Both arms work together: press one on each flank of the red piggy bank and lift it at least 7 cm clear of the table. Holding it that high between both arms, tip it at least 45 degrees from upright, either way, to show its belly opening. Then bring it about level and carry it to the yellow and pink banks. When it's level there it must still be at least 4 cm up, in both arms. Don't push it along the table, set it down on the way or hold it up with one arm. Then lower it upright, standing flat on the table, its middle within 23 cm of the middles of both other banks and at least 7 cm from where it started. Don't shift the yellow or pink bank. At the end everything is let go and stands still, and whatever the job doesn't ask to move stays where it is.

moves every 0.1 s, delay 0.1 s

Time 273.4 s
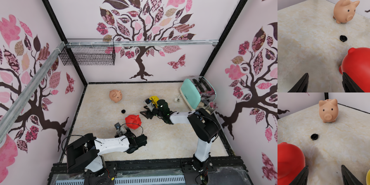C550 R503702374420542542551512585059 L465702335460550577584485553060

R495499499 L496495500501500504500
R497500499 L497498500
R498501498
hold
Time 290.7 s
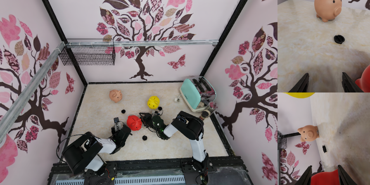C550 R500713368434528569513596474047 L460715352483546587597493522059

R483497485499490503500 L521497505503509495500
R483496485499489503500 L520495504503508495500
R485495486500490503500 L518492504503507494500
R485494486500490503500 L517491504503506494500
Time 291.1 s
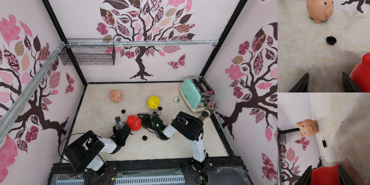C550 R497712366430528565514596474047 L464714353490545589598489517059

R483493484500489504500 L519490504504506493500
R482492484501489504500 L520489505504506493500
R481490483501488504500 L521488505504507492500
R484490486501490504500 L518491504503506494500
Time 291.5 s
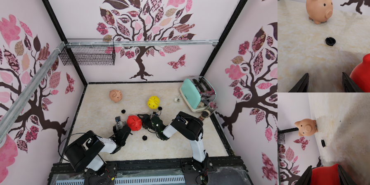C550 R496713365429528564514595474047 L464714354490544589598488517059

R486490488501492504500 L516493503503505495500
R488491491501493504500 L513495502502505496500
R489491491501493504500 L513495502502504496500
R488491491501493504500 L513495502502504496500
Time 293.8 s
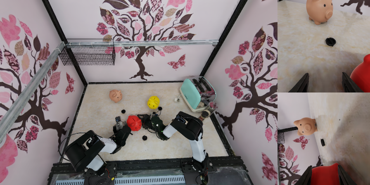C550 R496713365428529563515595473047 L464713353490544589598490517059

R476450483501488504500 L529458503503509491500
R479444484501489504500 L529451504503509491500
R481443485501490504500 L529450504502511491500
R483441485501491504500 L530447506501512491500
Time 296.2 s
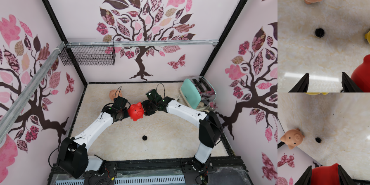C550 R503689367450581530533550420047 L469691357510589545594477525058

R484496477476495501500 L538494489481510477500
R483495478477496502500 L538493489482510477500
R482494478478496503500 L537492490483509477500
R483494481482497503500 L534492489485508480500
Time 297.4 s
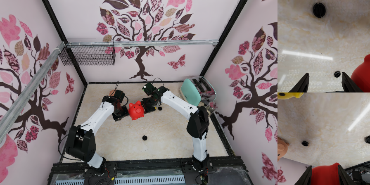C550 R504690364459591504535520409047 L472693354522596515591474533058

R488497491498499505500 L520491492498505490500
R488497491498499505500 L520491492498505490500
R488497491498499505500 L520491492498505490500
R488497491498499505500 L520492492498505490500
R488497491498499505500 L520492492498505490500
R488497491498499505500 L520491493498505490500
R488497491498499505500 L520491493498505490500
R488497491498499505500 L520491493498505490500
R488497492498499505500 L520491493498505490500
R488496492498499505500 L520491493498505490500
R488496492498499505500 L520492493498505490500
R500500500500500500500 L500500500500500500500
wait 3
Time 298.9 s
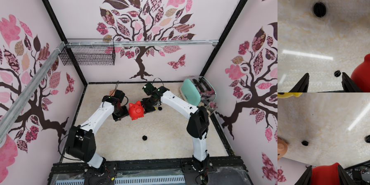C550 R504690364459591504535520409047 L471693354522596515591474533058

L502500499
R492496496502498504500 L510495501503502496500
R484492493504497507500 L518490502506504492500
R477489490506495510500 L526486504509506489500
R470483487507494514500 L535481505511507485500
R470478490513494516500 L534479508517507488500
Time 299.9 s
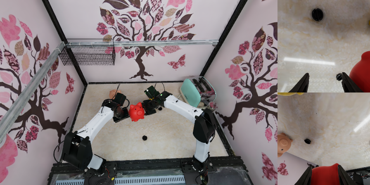C550 R504690363452586517534536413047 L472692353518594530593475525058

R467467507528498520500 L529474524531508493500
R467465509529499520500 L529473527531510493500
R466462510529500520500 L529471529531512493500
R467461511529502520500 L526470533531514493500
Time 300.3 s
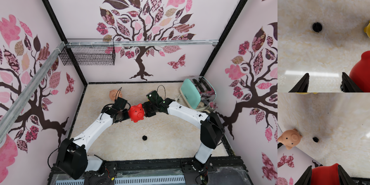C550 R503690365447578535529555422047 L470692356512587547596477518058

R468459511529503520500 L524469535531515493500
R469457511529504520500 L525468535531517493500
R469455511529504519500 L526466535531519493500
R469461511528504517500 L528468534530521493500
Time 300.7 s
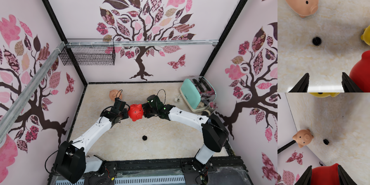C550 R502689369447566553520571433047 L468691363511578562598481506058

R470467511527505515500 L530470533529524493500
R470468510527505515500 L532474531527526493500
R470469509526505514500 L533479528525527493500
R472471508525506512500 L535483526522529492500
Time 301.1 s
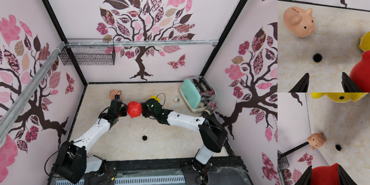C550 R500687375451550572510585448047 L466688372515564575599486492058

R473472507524506510500 L537484523521532492500
R472469508523508510500 L539483523520534491500
R472468509522509510500 L541481523519537491500
R471478510517510510500 L541493522514537491500
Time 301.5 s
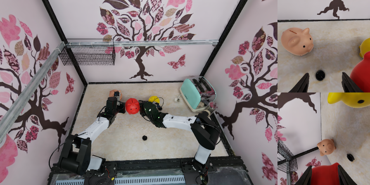C550 R499686380462536585502593462047 L465688384526552581597489477058

R470486512512510510500 L541502522509537491500
R472485509509507510500 L542500513506533491500
R475494501507502510500 L542509499504528492500
R476502494506498510500 L540519487502524492500
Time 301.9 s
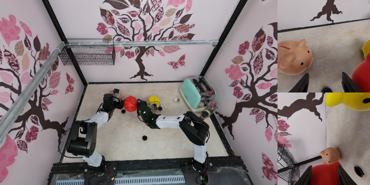C550 R497690385475530592498595469047 L464692394537547580592490463058

R476513492505495509500 L538532483499521492500
R476512490504493508500 L537532479496519492500
R477516488503492507500 L537538475494518493500
R477516488504492508500 L536539475495517493500
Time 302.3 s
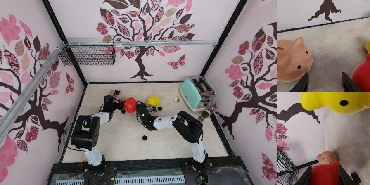C550 R497699386477529593497595470047 L464700396539545580591491460058

R477513489504492507500 L536535475495517493500
R478513489503492507500 L536537474494517493500
R478509489503492507500 L536533474494517493500
R481509491503493506500 L534531475494516493500
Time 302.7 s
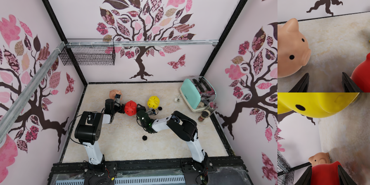C550 R497708385477529593497595470047 L464710395540546579591491460058

R484512492502494505500 L531533475493515493500
R489503494502496504500 L526521478494512494500
R494495497502498503500 L522509481495510495500
R500494499501500500500 L516505483495508496500
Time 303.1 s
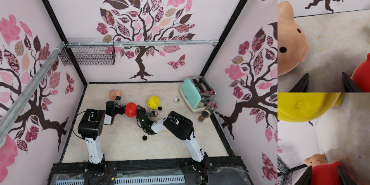C550 R497713385478528593496595470047 L464715396540545580591491459058

R507495502501502499500 L510503487495505497500
R518496502500508497500 L500504490496500499500
R528497501500513495500 L490505492496495502500
R531495497500513495500 L487502490496495502500
R534493492500511495500 L484499487496496502500
R535489490500510495500 L480495484496496501500
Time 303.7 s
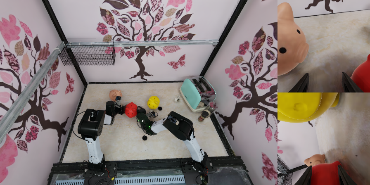C550 R498713383478529593496595469047 L465713395541544580591491459059

R537485490501511496500 L476496481495495502500
R535477489501512496500 L474490476494495502500
R534472486501512495500 L471485473493494503500
R530463486501512495500 L473474469493495503500
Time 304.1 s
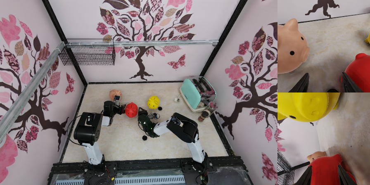C550 R500707377477529593495595470047 L463705391542542581590491457059

R528458488500512494500 L476468466492495503500
R530461493499512492500 L479473464490495502500
R532466496499512491500 L481482465488495502500
R531481501499512491500 L482503474486494503500
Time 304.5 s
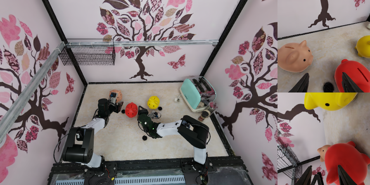C550 R499692372476527593492595471047 L461686384543537582590493456059

R530493504499512491500 L483516483486494503500
R529502505499512491500 L483522490488494503500
R528502506499512492500 L483520492490494503500
R527500507500511493500 L483516494492494503500
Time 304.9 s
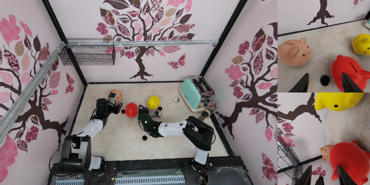C550 R500691372478529593494595469047 L460686381543543580590491457059

R526498507501511493500 L483514495493494502500
R524497507501510495500 L486511496495494502500
R519496505502508496500 L491507497497496502500
R515497504501506497500 L495504498498497501500
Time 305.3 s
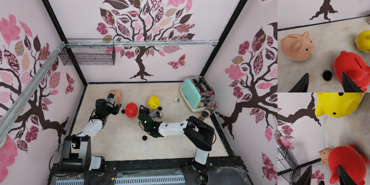C550 R503690372484529594496595470047 L457689380539547579591490461059

R510499503501504498500 L497502498
R506502501 L498501499
R502502500
R501503500
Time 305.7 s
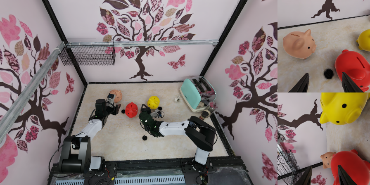C550 R506689373488529595496596471047 L456689380537548579592491462059

R500503499
R500503499
hold
hold
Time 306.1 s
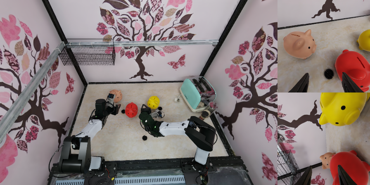C550 R506690373488529595497596470047 L456689380537548579592491462059

hold
R498499500
hold
hold
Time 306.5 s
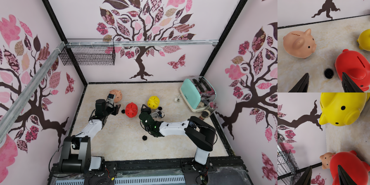C550 R506690373488529595497596471047 L456690380537549579592491462059

hold
hold
hold
hold
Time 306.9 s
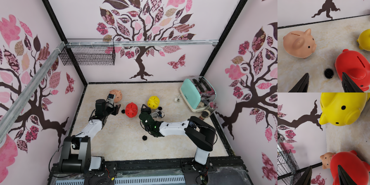C550 R506690373488529595497596471047 L456690380537549579592491462059

hold
hold
hold
hold
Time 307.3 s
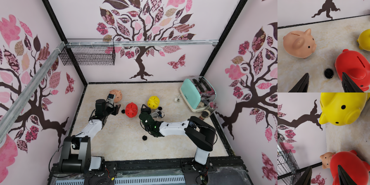C550 R506690373488529595497596471047 L456690380537549579592491462059

hold
hold
hold
hold
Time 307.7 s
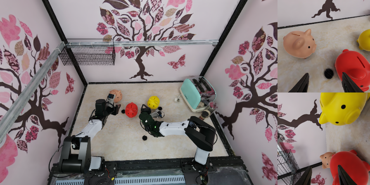C550 R506690373487529595497596471047 L456689380537548579592491462059

done
